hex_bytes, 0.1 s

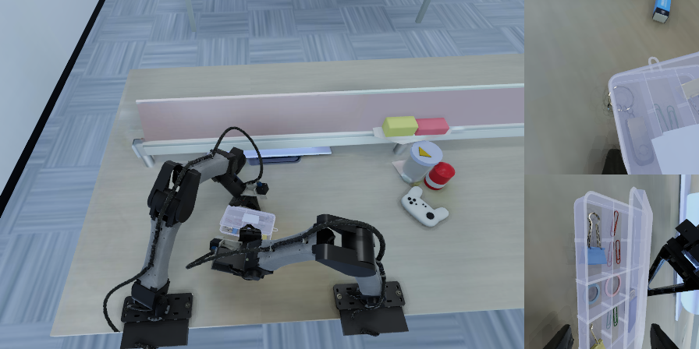R -54 896 360, -8 64 77, 13 -76 64, 60. L -27 923 469, 62 69 -38, -40 -15 -91, 0. Camera 944, -1 83 55, 100 1 0

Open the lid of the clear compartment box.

8008008008008008005A6805801806800800800FFF
